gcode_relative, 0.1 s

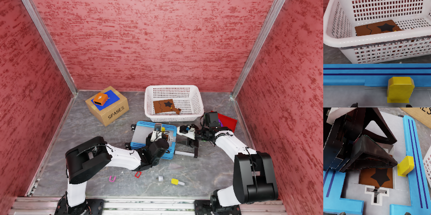R 295 -143 139, 22 82 -53, 96 -9 26, 48. L 334 -36 105, 94 -12 -33, -14 -99 -3, 39. Camera -135 -45 882, 64 -1 -77, 1 -100 1

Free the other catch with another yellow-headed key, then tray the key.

T1 G91 G1 X-7.7 Y1.9 Z1.9 A-2.4 B0.6 C-1.0 S47.7
T2 G91 G1 X-5.0 Y12.4 Z3.0 A0.4 B0.5 C-0.5 S38.6
